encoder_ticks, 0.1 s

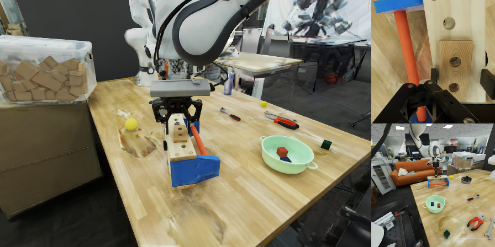R joints 19 38 10 -94 -8 132 67, 609 324 133, 0 0 -100, 59 81 0, 61. Camera 217 594 426, 69 -53 -49, -61 -79 -1
2264,2486,2167,983,1957,3550,2811,61

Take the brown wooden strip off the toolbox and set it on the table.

2261,2475,2169,962,1956,3560,2806,20
